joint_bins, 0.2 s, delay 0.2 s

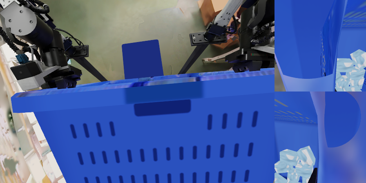R joints 41 90 99 -21 31 5, 411 -191 1305, 97 16 -18, 16 -99 2, 11. L joints -28 80 89 -20 -20 -6, 409 274 1299, 97 -14 -19, -14 -99 3, 10. Camera 460 15 1632, -21 -6 -98, 7 99 -7

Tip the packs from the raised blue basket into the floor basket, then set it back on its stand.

127 131 130 126 128 128 0 130 131 130 127 130 127 0
